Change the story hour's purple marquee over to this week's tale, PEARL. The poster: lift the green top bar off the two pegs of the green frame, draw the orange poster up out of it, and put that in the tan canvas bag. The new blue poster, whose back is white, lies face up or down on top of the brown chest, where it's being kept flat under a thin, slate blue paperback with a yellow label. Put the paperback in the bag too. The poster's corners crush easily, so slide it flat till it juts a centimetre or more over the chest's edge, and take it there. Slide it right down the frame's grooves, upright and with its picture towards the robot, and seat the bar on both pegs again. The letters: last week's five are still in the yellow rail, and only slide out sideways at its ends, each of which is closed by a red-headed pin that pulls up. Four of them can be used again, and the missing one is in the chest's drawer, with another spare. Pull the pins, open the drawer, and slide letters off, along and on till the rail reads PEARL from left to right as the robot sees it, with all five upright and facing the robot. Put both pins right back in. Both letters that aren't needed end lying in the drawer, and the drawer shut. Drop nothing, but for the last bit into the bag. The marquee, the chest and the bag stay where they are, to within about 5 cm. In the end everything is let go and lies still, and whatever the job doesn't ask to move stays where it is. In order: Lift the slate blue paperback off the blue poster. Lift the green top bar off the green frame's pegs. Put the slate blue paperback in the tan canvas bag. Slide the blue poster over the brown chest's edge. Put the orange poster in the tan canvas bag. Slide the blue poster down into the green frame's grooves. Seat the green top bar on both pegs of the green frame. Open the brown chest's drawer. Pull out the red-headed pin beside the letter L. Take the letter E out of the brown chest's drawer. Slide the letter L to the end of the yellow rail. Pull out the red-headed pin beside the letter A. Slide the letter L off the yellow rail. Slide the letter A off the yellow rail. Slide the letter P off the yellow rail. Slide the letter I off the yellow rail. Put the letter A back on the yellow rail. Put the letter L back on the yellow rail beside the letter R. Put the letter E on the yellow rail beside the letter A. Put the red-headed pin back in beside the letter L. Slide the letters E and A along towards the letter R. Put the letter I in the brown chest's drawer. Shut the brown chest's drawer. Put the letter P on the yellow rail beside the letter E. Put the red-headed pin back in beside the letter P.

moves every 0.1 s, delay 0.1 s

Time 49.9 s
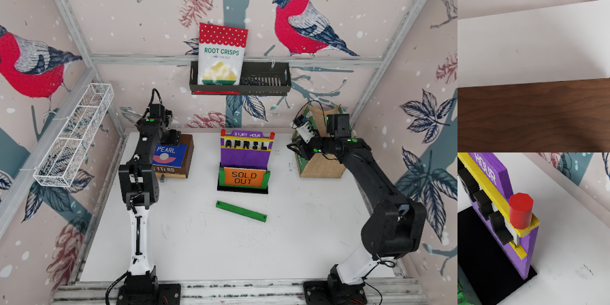C551 R559665399441560554562492578031 L434703433504587550600501491080

R467527486495480503500 L502511496497500500500
R463528485495477503500 L502511496497500500500
R460527485496475504500 L502511496497500500500
R457530484495473504500 L502511496497500500500
